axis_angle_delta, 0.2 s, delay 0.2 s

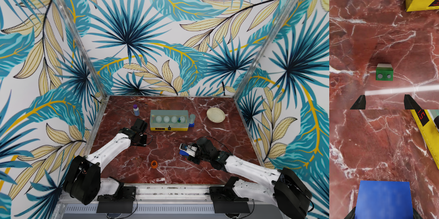R 212 -91 77, 44 53 -72, 89 -36 27, 56. L 273 199 88, 35 -2 -94, -8 -100 0, 45. Camera -106 55 889, 62 -1 -78, 0 -100 1

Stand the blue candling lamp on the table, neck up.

right position: -0.1 1.4 1.0; rotation: -0.72 -0.30 0.63 22.8; gripper: 1.5
left rotation: 0.44 0.90 0.02 0.1; gripper: 4.4
